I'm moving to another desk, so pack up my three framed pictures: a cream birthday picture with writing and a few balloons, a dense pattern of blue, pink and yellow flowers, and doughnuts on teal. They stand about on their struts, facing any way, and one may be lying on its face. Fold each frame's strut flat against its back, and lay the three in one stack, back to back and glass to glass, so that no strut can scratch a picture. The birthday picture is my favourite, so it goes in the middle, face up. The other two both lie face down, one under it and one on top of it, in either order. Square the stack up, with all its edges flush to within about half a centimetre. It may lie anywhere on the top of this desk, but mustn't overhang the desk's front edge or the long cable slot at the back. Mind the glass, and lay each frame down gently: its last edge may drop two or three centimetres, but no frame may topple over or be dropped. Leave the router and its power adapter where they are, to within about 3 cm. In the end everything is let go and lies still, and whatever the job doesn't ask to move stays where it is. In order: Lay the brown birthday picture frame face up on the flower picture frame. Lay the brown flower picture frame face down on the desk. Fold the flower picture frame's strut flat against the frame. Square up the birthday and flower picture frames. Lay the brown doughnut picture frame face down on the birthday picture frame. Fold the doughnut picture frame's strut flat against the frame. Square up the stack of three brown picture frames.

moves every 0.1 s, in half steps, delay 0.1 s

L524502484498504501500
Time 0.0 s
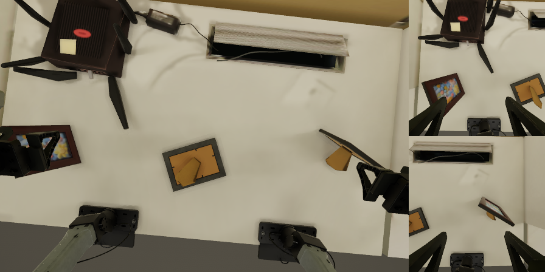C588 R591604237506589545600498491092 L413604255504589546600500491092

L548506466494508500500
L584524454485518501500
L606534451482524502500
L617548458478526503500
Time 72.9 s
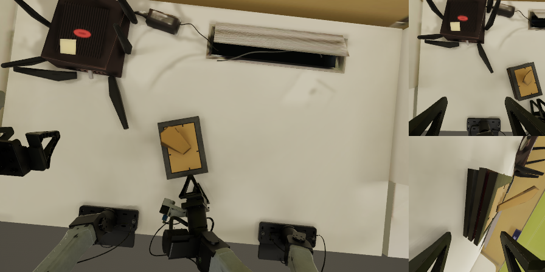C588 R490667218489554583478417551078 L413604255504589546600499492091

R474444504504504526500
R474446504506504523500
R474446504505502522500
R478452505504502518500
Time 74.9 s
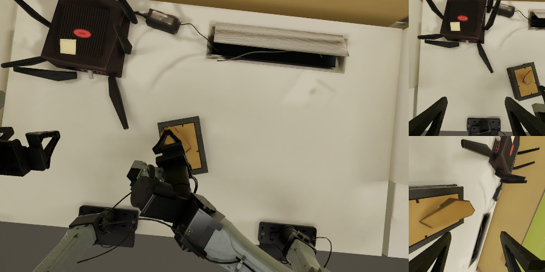C588 R475639256480567571481426565078 L413604255504589546600499492091

R455588536487482492500
R462590525487486494500
R477594520489490493500
R485594520492494494500
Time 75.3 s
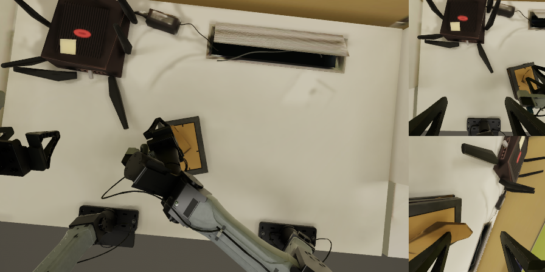C588 R468648260477569568477428565078 L413604255504589546600499492091

R494588513491494492500
R504588505489496491500
R509576501489496491500
R512568498488496489500
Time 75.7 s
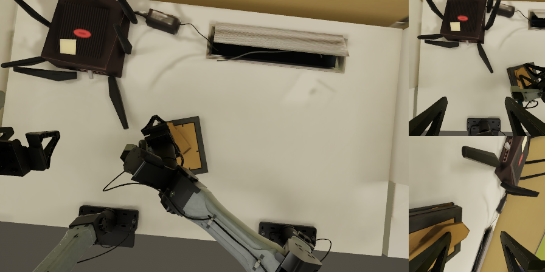C588 R465652262476568569478426564078 L413604255504589546600499492091

R516568497488496489500
R516566497488496489500
R516566497488496489500
R516566497487496487500
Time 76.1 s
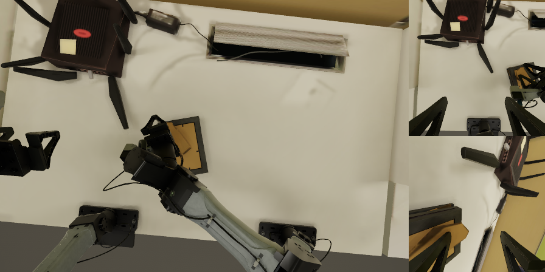C588 R465653262476568569478427564079 L413604255504589546600499492091

R514558498488496489500
R510536497494496494500
R505514496
R505508496
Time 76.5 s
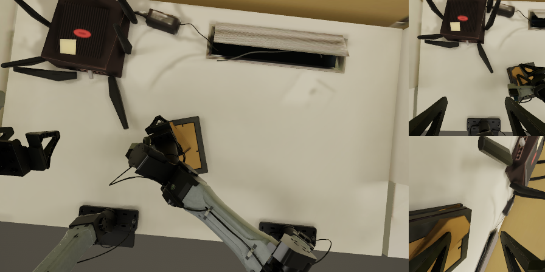C588 R467659262477571566474430566078 L413604255504589546600499492091

R505508496
R505510496
R505508496
R505508496
R505508496
R505508496
R505508496
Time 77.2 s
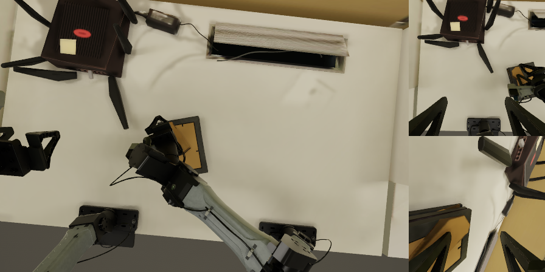C588 R467659262477571566474430566078 L413604255504589546600499492091

R505508496
R505508496
R505508496
R503508497
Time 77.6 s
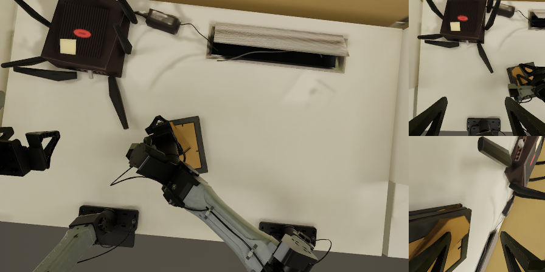C588 R467659262476571566474430566078 L413604255504589546600499492091

R503482497497500497513
R504458499497500499513
R508448498496500499507
R507436502
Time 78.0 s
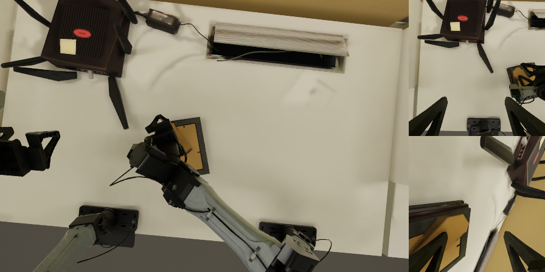C588 R469658261479575563471434569090 L413604255504589546600499492091

R534420501490502509500
R561402501483504514500
R581398497475504521500
R580392493472502530500
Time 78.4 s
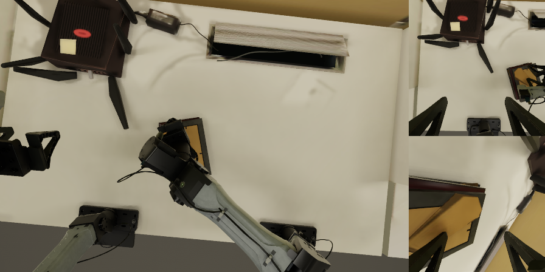C588 R486656258486588546470452582091 L413604255504589546600499492091

R576414488465498535500
R572440489460496538500
R570472490461498536500
R566488489464500533500
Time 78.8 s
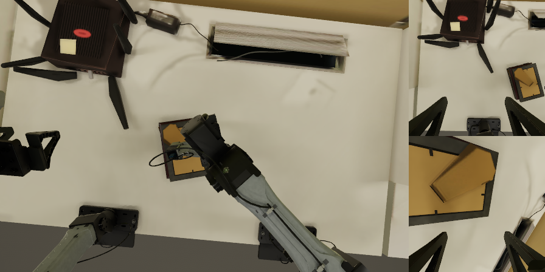C588 R506657255479596520480476595091 L413604255504589546600499492091

R539508485468498530500
R514522485469498529500
R480542485473494528500
R459570484471490522500
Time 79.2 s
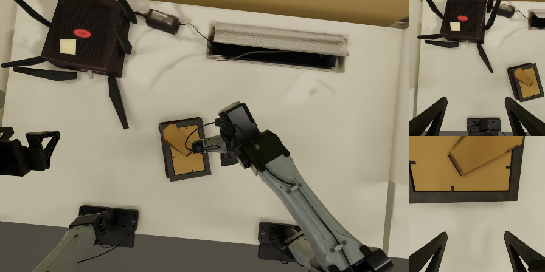C588 R512666249470595498484498599091 L413604255504589546600499492091

R451574491480490517500
R448558502492492515500
R449522512504494513500
R500500500500500500500
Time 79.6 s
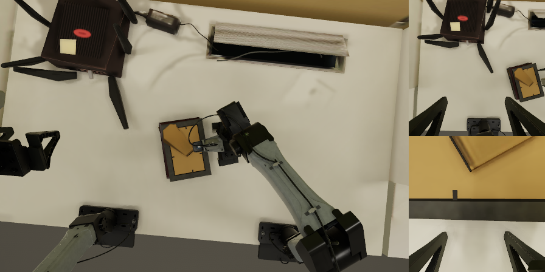C588 R510676247467594488482506598091 L413604255504589546600499492091

R500500500500500500500
hold
hold
hold
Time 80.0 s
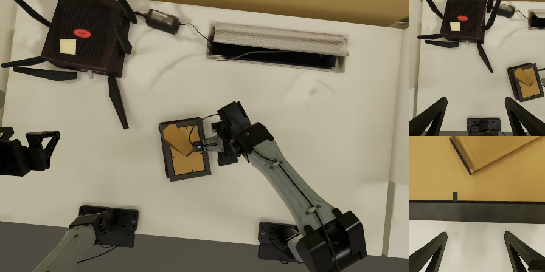C588 R510676247466593487482507598091 L413604255504589546600499492091

R487500506506498500500
R478500511509498501500
R470500516511496503500
R464500520514496504500
R459500517514496504500
R460500513511498503500
R461500511509498501500
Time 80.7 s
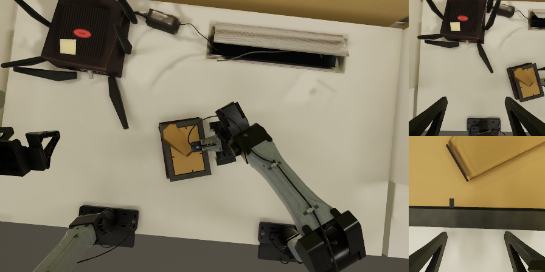C588 R507676247464593490481504598091 L413604255504589546600499492091

R461500509506500500500
R459500509506500500500
R454500509506498500500
R455500510508498499500
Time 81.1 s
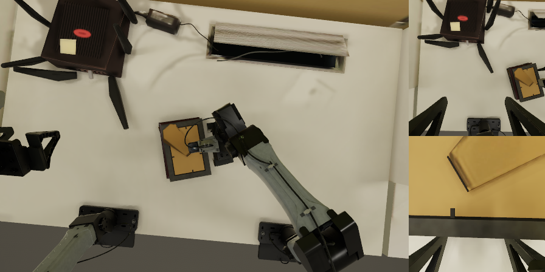C588 R505676247464593490481504598091 L413604255504589546600499492091

R453500511508498499500
R461500515508500499500
R468500517508500499500
R471500516508498499500
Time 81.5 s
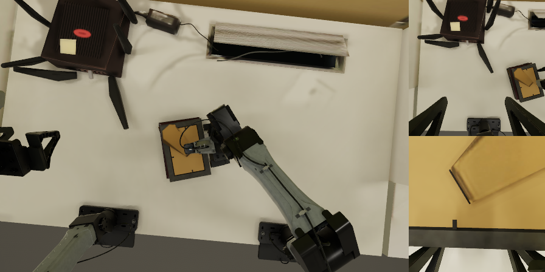C588 R503676246464593489482504598091 L413604255504589546600499492091

R472500518508498499500
R472502518508498499500
R472502518508498499500
R500500500500500500500
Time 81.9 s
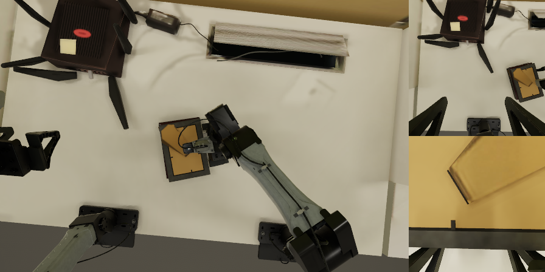C588 R502676246464593490481504598091 L413604255504589546600499492091

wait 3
R496492501
R498486501
R497486511505500503500
R499484521508500504500
R495486518508498504500
R492488515508498504500
R488490514507498502500
R485490513505498503500
R483490512505498503500
R482490514505500503500
R482490514505500503500
R482490514505500503500
R483490514507500502500
R483490514507500502500
R483490514505500503500
R483490514505500503500
R485490513505500503500
R489490510
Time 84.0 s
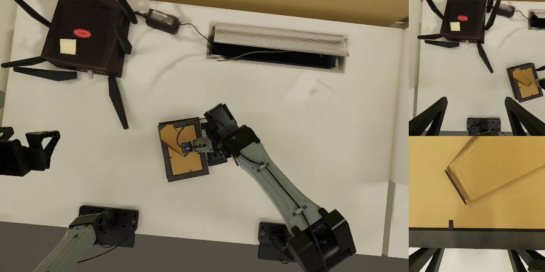C588 R501676247464593490481503598091 L413604255504589546600499492091

R490490508
R494490506
R494490506
R494490506
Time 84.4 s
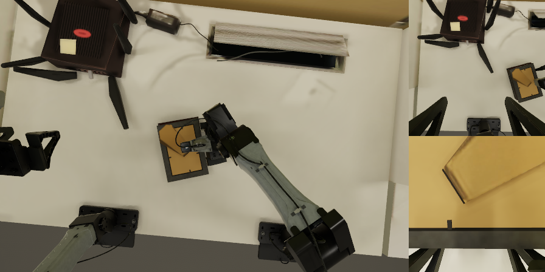C588 R500676247464593491481503598091 L413604255504589546600499492091

R494490506
R495492504
R497492503
R496494501
R496494501
R498494501
R498494501
R498494501
R498494501
R498494501
R498494501
R498494501
R498494501
R498496501
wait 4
R513492502
R527488504
R546468504500502500500
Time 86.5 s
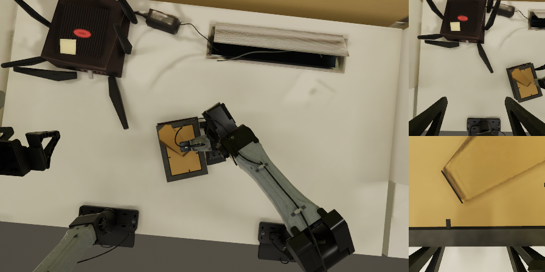C588 R500676248463593491481502598091 L413604255504589546600499492091

R562450503501504497500
R583436490499524490500
R593436474494542483500
R590446447488558477500
